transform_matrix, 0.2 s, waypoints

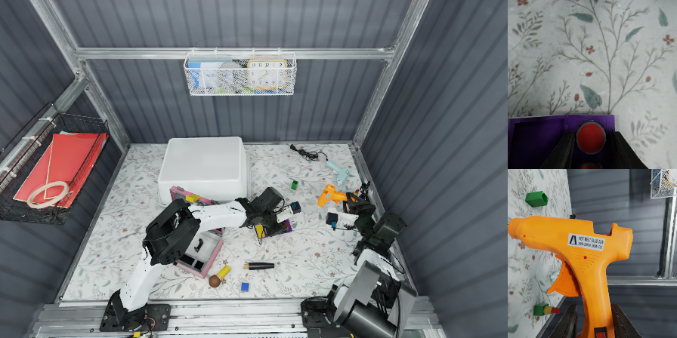R 314 -386 163, 97 19 -15, 17 -10 98, 29. L 288 -177 24, 14 -60 -79, -98 -22 -1, 35. Camera -133 -60 867, 64 0 -77, -2 -100 -1
right matrix: -0.174 0.174 0.969 0.314 0.976 -0.097 0.193 -0.386 0.127 0.980 -0.153 0.163; gripper: 0.029
left matrix: 0.166 -0.976 0.139 0.288 -0.768 -0.216 -0.603 -0.177 0.619 -0.007 -0.786 0.024; gripper: 0.035

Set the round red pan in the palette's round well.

right matrix: -0.174 0.174 0.969 0.314 0.977 -0.096 0.192 -0.386 0.126 0.980 -0.153 0.163; gripper: 0.000
left matrix: 0.168 -0.976 0.137 0.288 -0.767 -0.217 -0.604 -0.177 0.619 -0.004 -0.785 0.024; gripper: 0.028
